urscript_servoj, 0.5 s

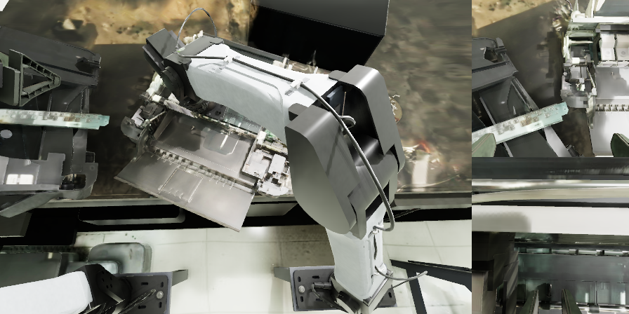R joints 41 125 103 -52 25 60, 411 32 77, 46 -16 -87, -38 -92 -3, 21. L joints 28 87 91 -68 30 45, 343 313 263, 57 -27 -77, -42 -91 1, 92. Camera 59 0 553, 40 -3 -92, -3 -100 2
servoj([0.7134, 2.1805, 1.7914, -0.9076, 0.4370, 1.0554]) # right
rq_move(198) # right
servoj([0.4817, 1.5230, 1.5958, -1.1868, 0.5273, 0.7819]) # left
rq_move(0) # left

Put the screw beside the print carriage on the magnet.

servoj([0.7139, 2.2458, 1.8058, -0.9145, 0.4327, 1.0579]) # right
rq_move(197) # right
